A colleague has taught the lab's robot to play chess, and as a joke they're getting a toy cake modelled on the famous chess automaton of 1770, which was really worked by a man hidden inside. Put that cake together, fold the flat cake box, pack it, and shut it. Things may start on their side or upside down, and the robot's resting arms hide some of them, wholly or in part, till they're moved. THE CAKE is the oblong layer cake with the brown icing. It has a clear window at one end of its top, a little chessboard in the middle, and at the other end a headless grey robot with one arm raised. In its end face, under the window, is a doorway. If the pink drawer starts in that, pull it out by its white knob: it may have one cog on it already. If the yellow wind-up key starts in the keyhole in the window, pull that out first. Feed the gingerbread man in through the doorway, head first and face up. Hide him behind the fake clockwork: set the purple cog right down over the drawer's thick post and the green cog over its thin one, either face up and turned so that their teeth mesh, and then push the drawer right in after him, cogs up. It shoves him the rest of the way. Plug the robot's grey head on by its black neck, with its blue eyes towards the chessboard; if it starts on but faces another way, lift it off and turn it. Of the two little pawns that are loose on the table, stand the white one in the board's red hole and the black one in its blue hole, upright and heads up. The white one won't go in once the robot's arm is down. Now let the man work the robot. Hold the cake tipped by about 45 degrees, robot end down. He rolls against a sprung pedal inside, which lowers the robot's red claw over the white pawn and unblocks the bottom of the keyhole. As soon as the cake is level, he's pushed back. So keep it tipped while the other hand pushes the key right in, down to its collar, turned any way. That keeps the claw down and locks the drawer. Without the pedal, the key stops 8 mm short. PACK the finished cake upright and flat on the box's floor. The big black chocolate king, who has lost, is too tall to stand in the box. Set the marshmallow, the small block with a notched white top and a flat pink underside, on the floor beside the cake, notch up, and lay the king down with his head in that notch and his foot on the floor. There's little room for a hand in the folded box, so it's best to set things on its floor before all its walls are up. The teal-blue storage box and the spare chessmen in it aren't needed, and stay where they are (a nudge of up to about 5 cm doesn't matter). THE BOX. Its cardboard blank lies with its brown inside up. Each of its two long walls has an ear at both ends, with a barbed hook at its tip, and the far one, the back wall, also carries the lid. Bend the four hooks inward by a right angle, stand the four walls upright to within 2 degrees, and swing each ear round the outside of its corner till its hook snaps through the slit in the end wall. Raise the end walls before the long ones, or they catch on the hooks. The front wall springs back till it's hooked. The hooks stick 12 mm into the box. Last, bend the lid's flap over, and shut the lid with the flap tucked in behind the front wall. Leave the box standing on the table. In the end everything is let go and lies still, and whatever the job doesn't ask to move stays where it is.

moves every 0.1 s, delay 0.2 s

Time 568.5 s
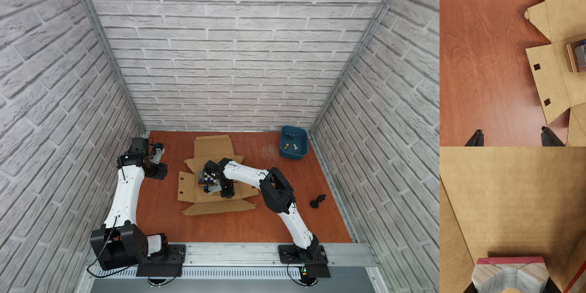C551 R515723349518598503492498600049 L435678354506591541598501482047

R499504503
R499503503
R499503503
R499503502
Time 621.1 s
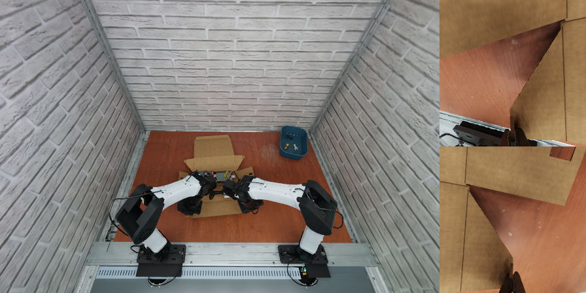C551 R543712327533593514589464529003 L461712318461592489592537484003

R498499504500494498500 L501497508503505502500
R498499504500494498500 L500497508503505502500
R498499504500494498500 L500497508502505501500
R498499504500494498500 L500497508502505501500
R498499504500494498500 L501497508502505501500
R498499504500494498500 L501497508502505501500
R498499504500496499500 L501497508503505501500
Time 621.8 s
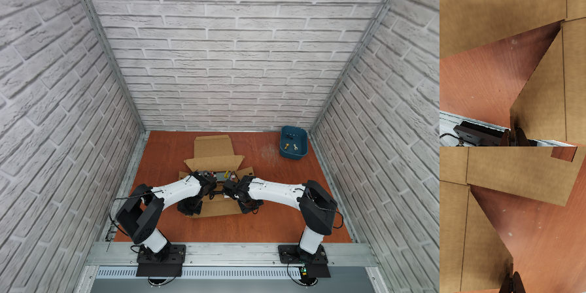C551 R543712327533593514588464531003 L461712318461592489592537483003

R498499504 L500497508502505502500
R498499504 L500497508502505501500
R498499504 L501497508503505501500
R498499504 L501497508503505501500
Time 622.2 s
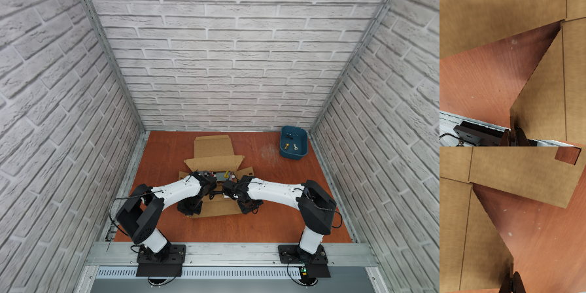C551 R543712327534593514587463534003 L461712318461592489592537483003

R498499504 L500497508502505501500
R499499504 L500497508502505501500
R499499503 L501497508503505501500
R500499503 L501497508503505501500
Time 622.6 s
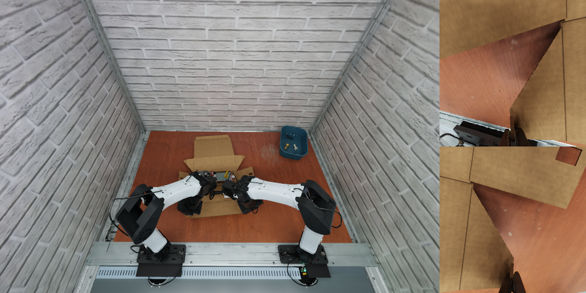C551 R543712327534593514586463535003 L461712318461592489592537483003

R499499503 L500497508502504502500
R499499503 L500497508503504501500
R500499503 L500497508503505501500
R500499503 L500497508502505502500
R500499503 L500497508502505502500
R499499503502500501519 L500497508503504501519
R500499503502500501519 L500497508503504501519
R501499501501502500512 L500497507502504502512
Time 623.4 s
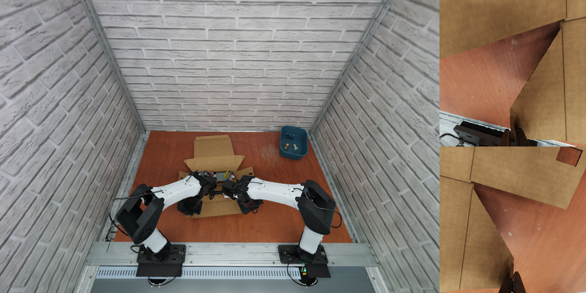C551 R543712327534593515586463536007 L462712318461592490592537483007

R505499498500503499500 L498496506502503503500
R506498496499504498500 L498496505502503503500
R506498496499504498500 L498496505502503503500
R507498496499504498500 L498496505502503503500
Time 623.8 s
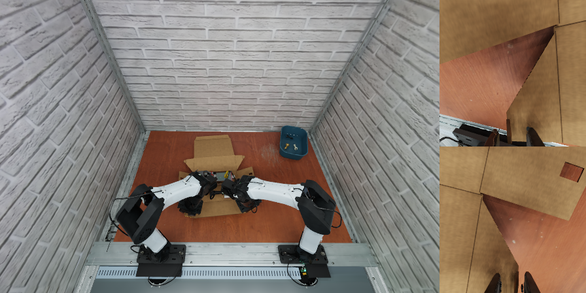C551 R541712329531593517585464538022 L462712319462592491592536482022

R508499495499504498500 L497496505502503503500
R508499495499505498500 L497496505501502503500
R508499495499505498500 L497496505501502503500
R508499495499505498500 L497495505501502503500
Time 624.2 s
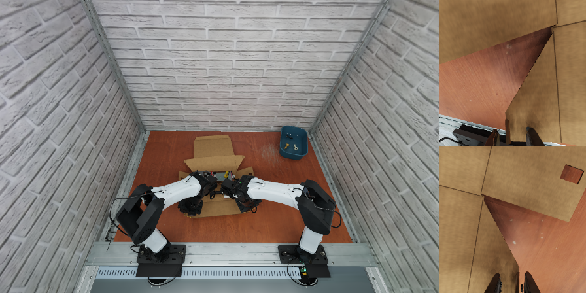C551 R541712329531593518585464538022 L462712319462592491592536482022

R508499495499505498500 L497495505502502503500
R508499495499505498500 L497495505502502503500
R508499495499505498500 L497495505502502503500
R508499495499505498500 L497495505501502503500
R507499495499504498500 L497495505501502503500
R506499496499503499500 L496496504501502503500
R505499497 L496497503501502503500
R504499497 L495497503501502503500
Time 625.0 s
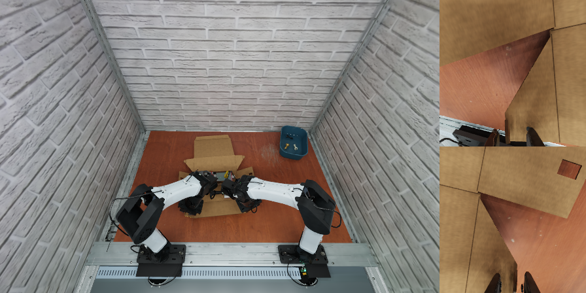C551 R541712329532593517586464536022 L463712319463592492592535482022

R504499497 L496497503501502503500
R504499497 L496497503501502503500
R504499497 L496497503501502503500
R504499497 L496497502501502503500
R504499497 L496497502501502503500
R503500498 L496497502
R502500498 L497497501
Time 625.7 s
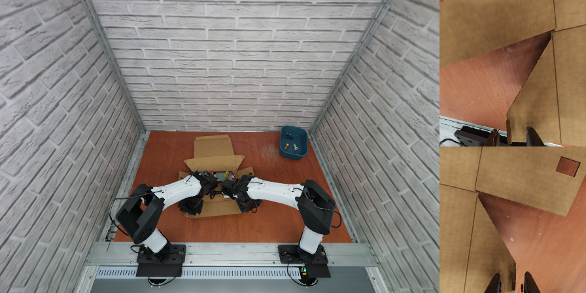C551 R542711328533593516586463535022 L462712320462592492591536481022

R501500498 L497497501
R501500498 L497497501
R501500498 L497497501
R502500498 L497497501
R501500498 L497497501
R501500498 L498498501
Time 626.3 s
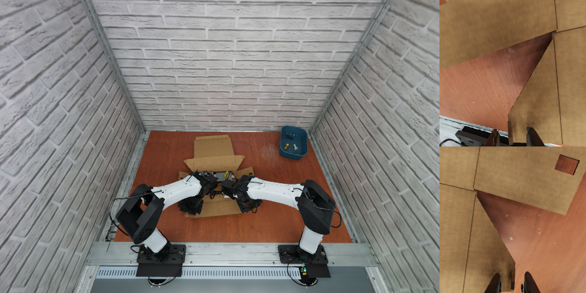C551 R542711328533593516586463535022 L462712320461592493591537481022

R501500498 L499498500
R501500498
R501500498
R501500498
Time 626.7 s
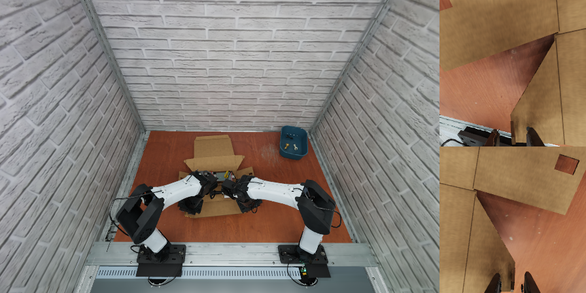C551 R542711328533593516586463535022 L462711320461592494591538480022

R498492497 L502492500
R495483496 L506484501
R493478501501500502500 L507479504
R489476507502500504500 L505479505499499499500
R491483521504500509500 L497484513500497497500
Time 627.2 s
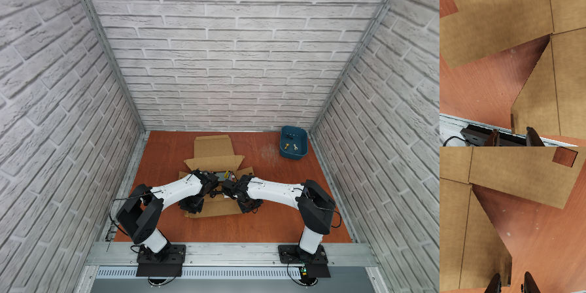C551 R543710327535593515586462535022 L464708321461592495590537479022

R494490534505501513500 L492488521500496494500
R496495536505501513500 L491492522500497493500
R494498542506500515500 L493495527501498491500
R490500544507498516500 L495498532502500489500
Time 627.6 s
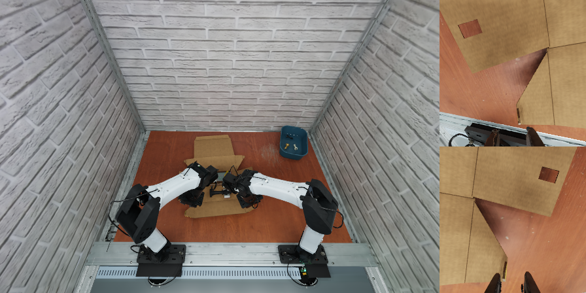C551 R543706334528595516590468529022 L463702328465593495593534484022

R489501549507498518500 L496500539503499486500
R489500539507497514500 L500502531503500488500
R489500540507497515500 L502503533504501487500
R487500542508497516500 L502504536504501486500
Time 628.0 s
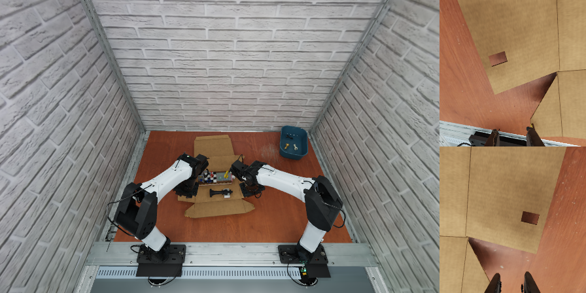C551 R544707345518597518594477525022 L459701336471596496595528487022

R488501549508497518500 L500503545505499484500
R490501542507498514500 L501503537505499487500
R488503543508497514500 L503504537506500486500
R486504546508497515500 L502504539506501485500
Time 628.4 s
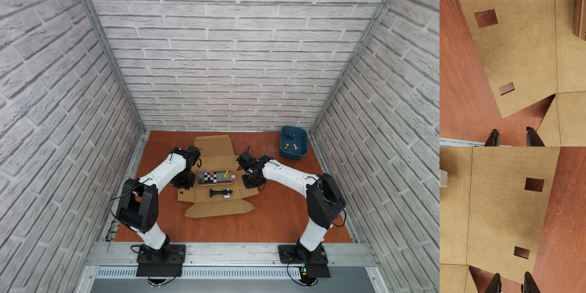C551 R545707357505597523597490521022 L456702347482598497598518491022

R485505554509497517500 L501504546507500483500
R487502547508498514500 L501503539507499486500
R485498550510498515500 L502504539507500486500
R485496553510498516500 L503504541507500485500
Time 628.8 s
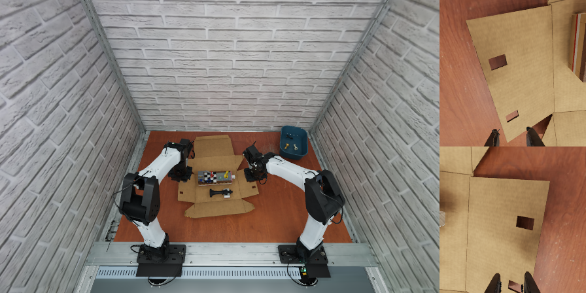C551 R545710366496597525598499520022 L454703356491600500599509493022

R484497559511498518500 L501505548508500483500
R488497550510498515500 L500504539507499486500
R488498547510498514500 L501504540507500486500
R486496548511497515500 L502504544508500485500
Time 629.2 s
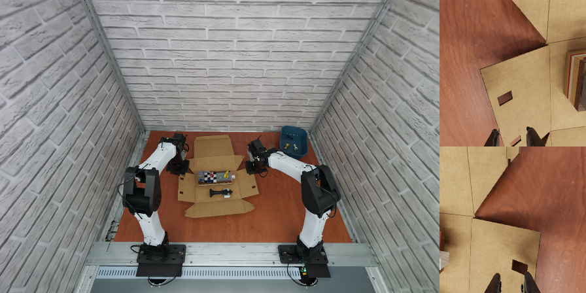C551 R545711378485594530598511517022 L452704366501600503600499495022

R485496553512497516500 L500505550508499483500
R487495543510497513500 L499505537507499486500
R490495539510498511500 L500505533507499487500
R488493535510497510500 L504503531507500487500
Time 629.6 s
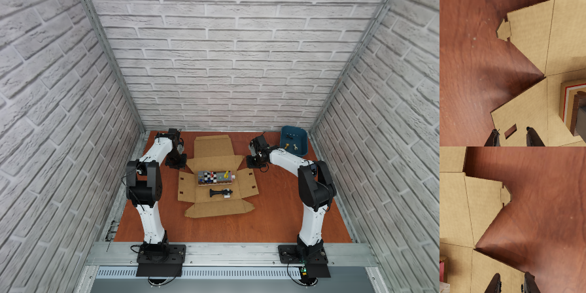C551 R545713388475591534597521516022 L450706377511599506599489497022

R488493535510497510500 L503503533507500487500
R489494533509497509500 L502504531507500488500
R491494528508498507500 L501503523506500491500
R492494523508498505500 L503502521506500492500
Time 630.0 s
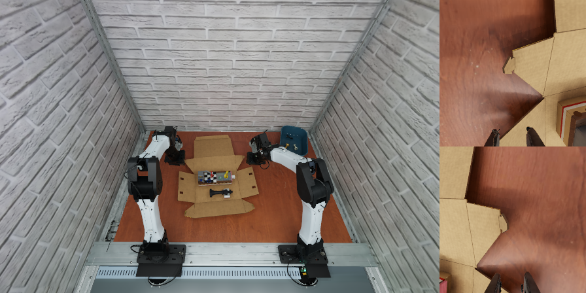C551 R544713394468587537595528516022 L450708384519598508598481498022

R491493518507497504500 L503501520506500492500
R492494517507497503500 L502502521506500492500
R492494517507497503500 L501503520506500492500
R493494517507498503500 L501503520505500493500
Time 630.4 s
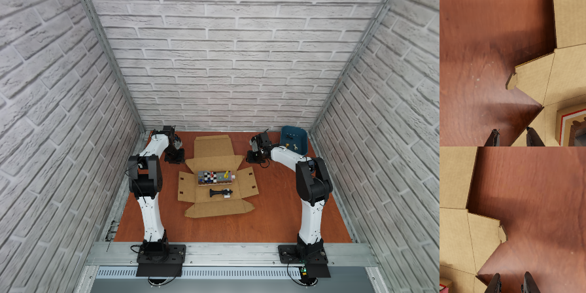C551 R544713396466586538594530516022 L449710388523597510597477498022

R493494517507498503500 L501503520506500493500
R493494517507498502500 L502502519506500493500
R493495516506498502500 L502501515505500493500
R493495516506498502500 L502500513505500494500
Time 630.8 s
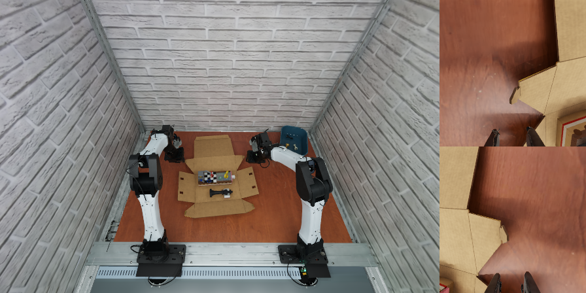C551 R544713396466586538594530516022 L449711391526596511597474499022

R493495516506498502500 L502499513505500495500
R493496515506498502500 L502499511505500495500
R493496515506498502500 L502499511505500495500
R494497513506498502500 L502499511505500495500
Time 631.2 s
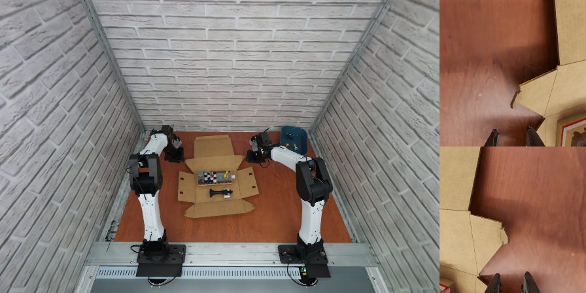C551 R544712397466586538594530516022 L449711391527596511596473499022

R495496512505498502500 L502499511505500495500
R495496511505498502500 L502499511504500495500
R495497510505498502500 L501500509504500496500
R495497510505498502500 L502500506502501498500
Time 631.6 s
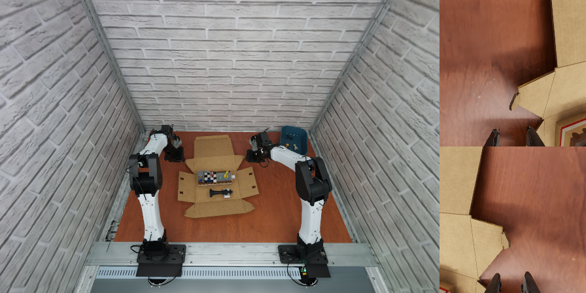C551 R543712397465585539594531516022 L449711392528595513596472499022

R495497510504498502500 L502500504
R495497509504498501500 L502500504
R495497509504498501500 L502500503
R496498509504498501500 L502500503
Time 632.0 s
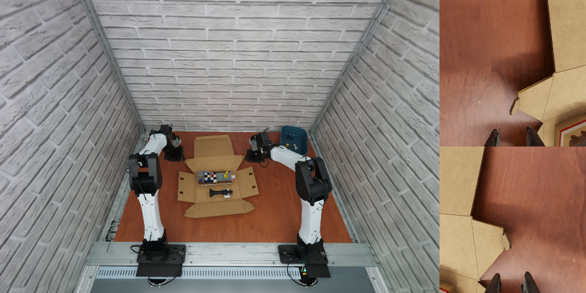C551 R543712398465585540594531517022 L449711393530594514595470498022

R496498509504498501500 L502501502
R496498509504498501500 L502500502
R496497509504498501500 L502501502
R496498509504498501500 L502500502
R496498509504498501500 L502501502
R496498509504498501500 L502500502
R496497509504498501500 L502500502
R496498509504498501500 L502500502
R496497508504498501500 L502500502
R496497508504498501500 L502500502
R496497508503498501500 L502501502
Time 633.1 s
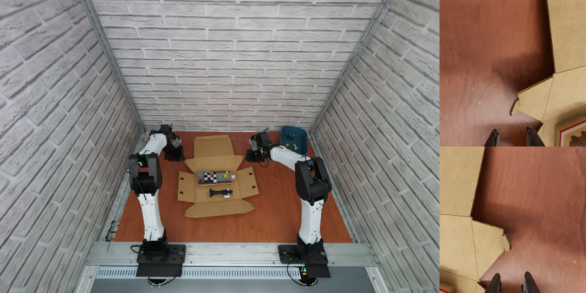C551 R543712398465585540594531517022 L449711394530594514595470498022

R496497508503498501500 L501500502
R496497507503498501500 L501500502
R497498506503499501500 L501500502
R497498505503499501500 L501499502
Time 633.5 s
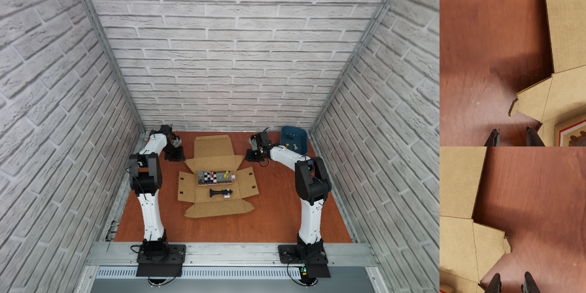C551 R543712399465584540594531518022 L449711394531594514595469498022

R497498505502499501500 L500500502
R495503509502498501500 L501505504502500499500
R494506511503498502500 L502509505
R493508512503498502500 L503511505
R493507511503498502500 L503514502
R492505512503498501500 L504514500
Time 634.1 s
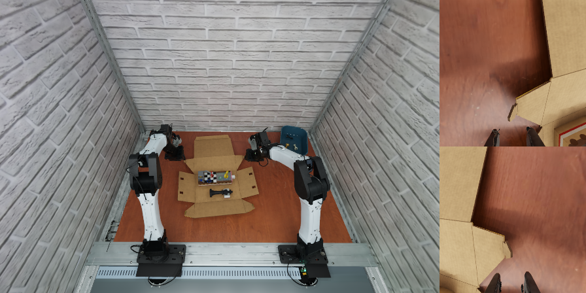C551 R542714400464584540593531518022 L449712395531594516595469497022

R492503513504498502500 L504513499
R492502513504498502500 L504514498
R493503511504499501500 L504514497
R493502510503499501500 L504513496
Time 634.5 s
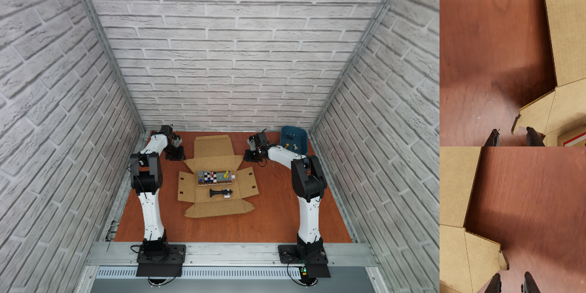C551 R542717401464584540593531518022 L449714397531593517595469497022

R495500509503499501500 L504511496
R495498509504499501500 L504508496
R495497507504499501500 L504508496
R495497507503499501500 L504507495
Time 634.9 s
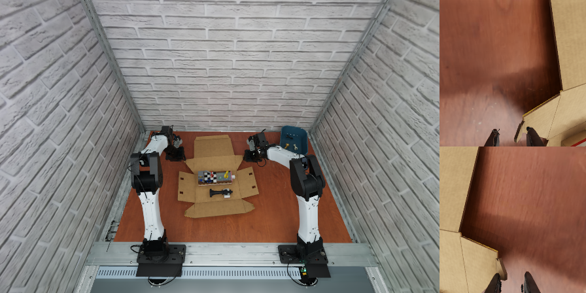C551 R541718402464584540593531518022 L449715397531593517595469497022

R496497506503499501500 L504507495
R496498506503499501500 L504507495
R496498506503499501500 L504507495
R496498506503499501500 L504507495
R496498506503499501500 L504506495
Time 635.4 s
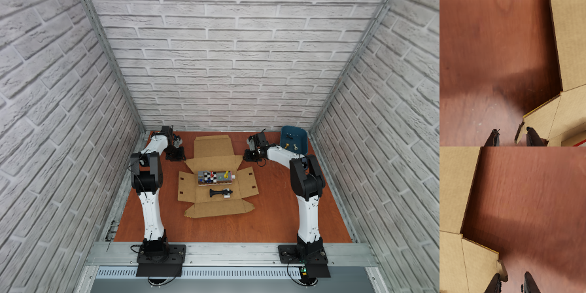C551 R541718403464584540593532518022 L449716397531593517595469497022

R496498506503499501500 L503504497
R496499505 L501502499
R497499504
R497499502
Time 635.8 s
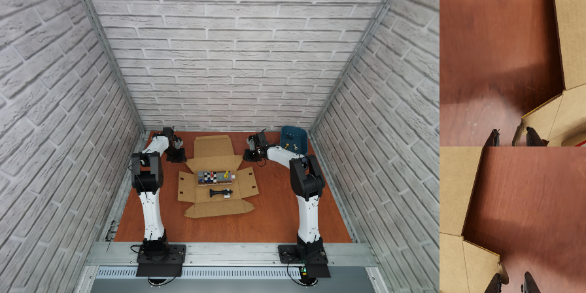C551 R541718403463583541593532519022 L450717396531594516595469497022

R497499501
R498499501
R498499501
R498499500
R498499500
R498499500
R498499500
R498499500
R498499500
R498499500
R498499500
hold
R497499500500500499495 L502499500500500501495
R496499499500500498495 L503498500500499501495
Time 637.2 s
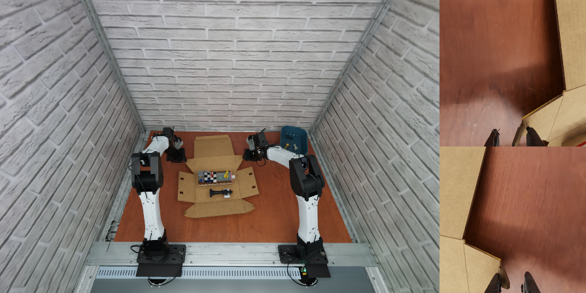C551 R540718404463583542593532520022 L450717396531594516595469498022

R495500498500501497495 L505498500500499502495
R497501497499502496495 L506497500500499503495
R500503497499505488495 L504497500500496511495
R502503497500508482495 L501496501500494519495
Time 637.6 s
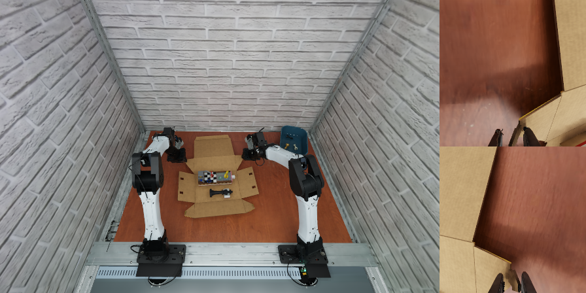C551 R538716404463582543593531521016 L452718396531594515595468498016

R502504496500510476495 L499495501499492525495
R505505495500512474495 L497492502500490527495
R506506495500512473495 L495490502500489528495
R505505494501512473495 L497489503500489528495
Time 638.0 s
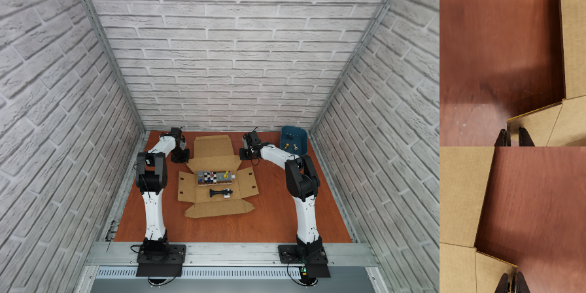C551 R537716405479586547597515518007 L453719395516598514599484503007

R504505493501512473500 L499490503499490528500
R503504493501511473500 L499491504499490528500
R504504492500508480500 L498492503500493520500
R504503492500505488508 L498494503502496512508
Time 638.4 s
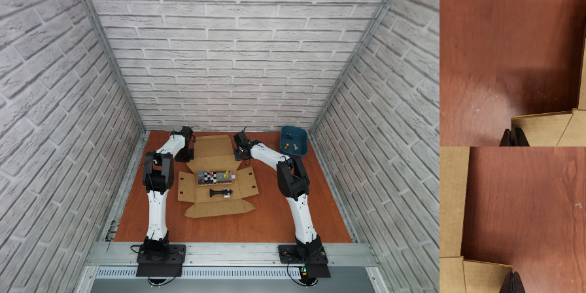C551 R537716406507587549599488507002 L453718395487598512599512512003

R504501492499503494500 L497497504502498506500
R503502491498502496500 L498498504502499504500
R503502491498502497500 L498498504502499504500
R503503492498502497500 L498498504502499504500
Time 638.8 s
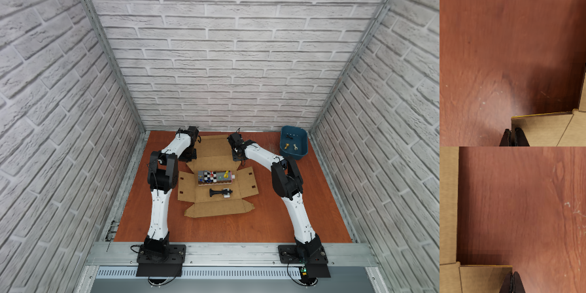C551 R537716406518585550597478503002 L453717395477597510596522516003

R503503492498502497500 L498498504502499504500
R503503492498502497500 L498498504502500504500
R503503492498502497500 L498498504502500504500
R503503492498502497500 L498498504502500504500
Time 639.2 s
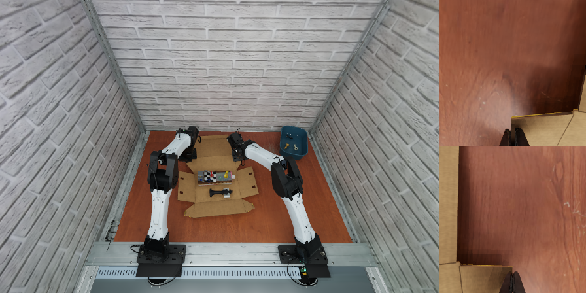C551 R537716406518585550597478503002 L453717395476597510596522516003

R503503492498502497500 L498498504502500504500
R502503493498501498500 L498498504502500504500
R502503494 L498498504502499503500
R502504494 L498498504
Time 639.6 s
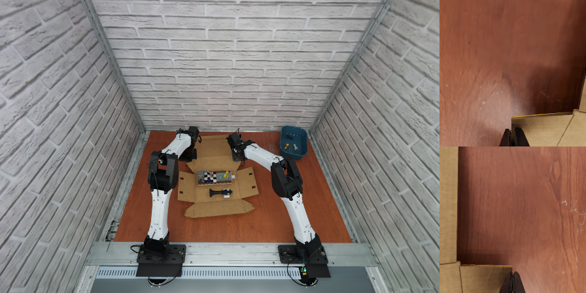C551 R537716405520584550597476502002 L453717395476596511596523516003

R502504495 L498498504
R502504495 L498498504
R502504495 L498498504
R502504495 L498498504
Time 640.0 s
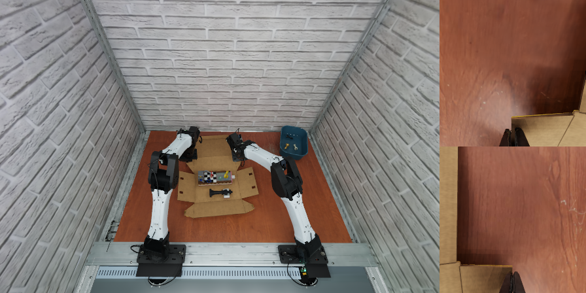C551 R537716405520584550597476501002 L453717395474596511596524516003

R502504495 L498498503
R502504495 L498498503
R501503495 L498498503
R501503495 L498498503
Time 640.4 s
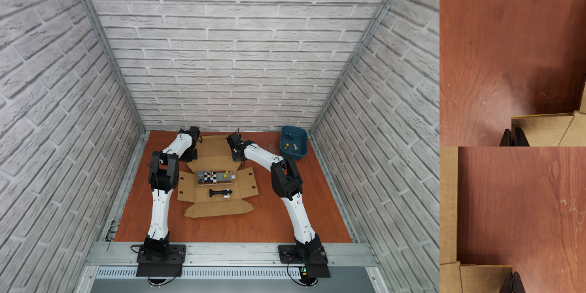C551 R537716405520584550597476501002 L453717395474596511596525516003

R502504495 L498498503
R501503495 L498498503
R501503495 L498498503
R502500493504500500500 L498494501507500501500
R502496491509500500500 L499490498513500501500
R502491489515500501500 L499486495518500502500
R500480490518499502500 L499479493521499502500
R500475494521499502500 L499476495523498502500
R501473498523500502500 L499474497524498501500
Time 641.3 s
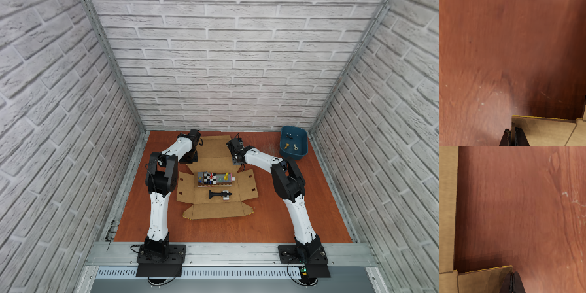C551 R537719402521580556597476499002 L454718393473594520596524517003

R501473499524500502500 L499474498525498501500
R502474499524500502500 L499474498525498500500
R502475499522500502500 L499475498523498500500
R502477499520500502500 L500476498521498500500
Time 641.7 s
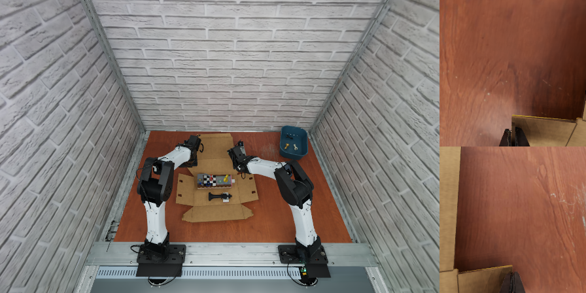C551 R537716398519569570597478495002 L454715390470588537595523521003

R502479499518500501500 L500477498519498500500
R502481500514500501500 L499479499516498499500
R502483502510500501500 L499481501512498499500
R502485503506500501500 L499483502508498498500
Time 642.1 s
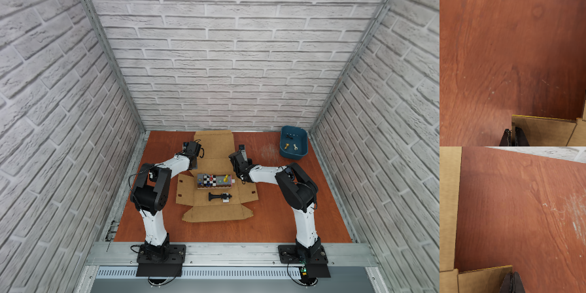C551 R537713396518557580598481491002 L454713388469580551595521524003

R502485503505500501500 L499483502507498498500
R502485503505500500500 L499483502507498498500
R502485503505500500500 L499483502507498498500
R502485503505500501500 L499483502507498498500
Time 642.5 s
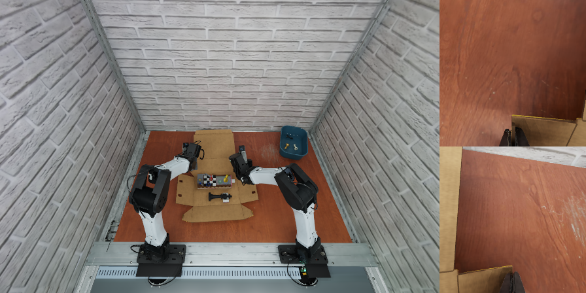C551 R537713396518554582598481491002 L454713388469579553595521525003

R502485503505500501500 L499483502507498498500
R502485503505500501500 L499483502507498498500
R502485503505500501500 L499484503506498498500
R502486503505500501500 L499486504506499499500
R502486503504500500500 L500488506505499499500
R502486503504500500500 L501489506505499499500
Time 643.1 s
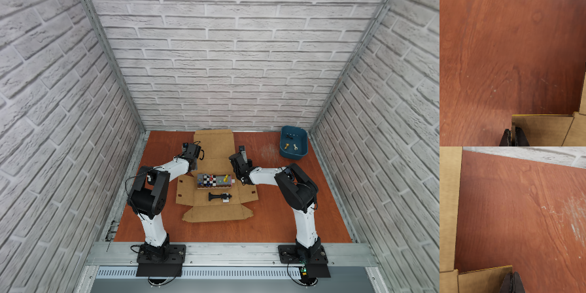C551 R537713396518554582598481491002 L454712387469578554595520525003

R502486503504500500500 L500489506505499499500
R502486503504500500500 L500489506505499499500
R502486503504500500500 L500489506505499499500
R502486503504500500500 L500489506505499499500
R502486503504500501500 L500490506505499499500
R502486503504500501500 L500490507504499499500
R502487503503501501500 L500491507504499499500
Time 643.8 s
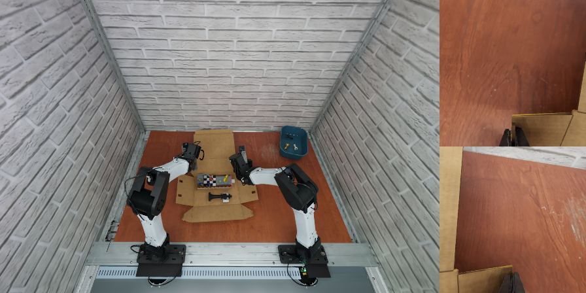C551 R537713396518553583598481491002 L454711387470578554595519525003

R502489504503501501500 L500492507504499499500
R502490504 L501491507504499499500
R502490504 L501492507504499499500
R502490504 L500492507504499499500
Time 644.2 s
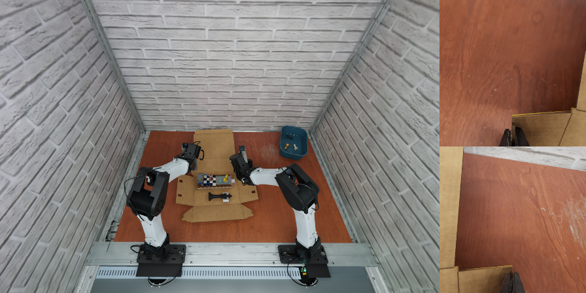C551 R537712396517553583598481492002 L454711386469578554595519526003

R502490504 L501492507504499499500
R502490504 L501492507504499499500
R502490507 L500492511504499499500
R502491511 L500492514504499499500
R501493514 L501492518503500499500
R500493517 L501492521503500499500
R499494518 L501493523503500499500
